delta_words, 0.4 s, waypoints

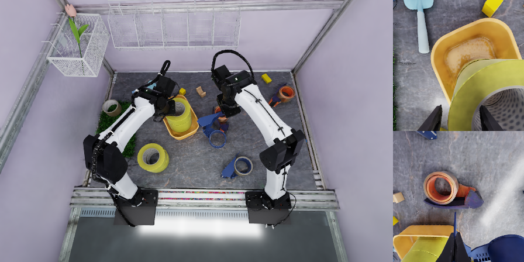R 114 673 368, 2 99 15, 36 13 -92, 3. L -165 713 395, -4 94 34, 100 2 8, 46. Camera 851, -3 93 38, 100 3 0

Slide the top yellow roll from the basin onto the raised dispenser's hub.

R right 0 close 3 L up 2 near 1 tipaway 1 tipright 1 open 1
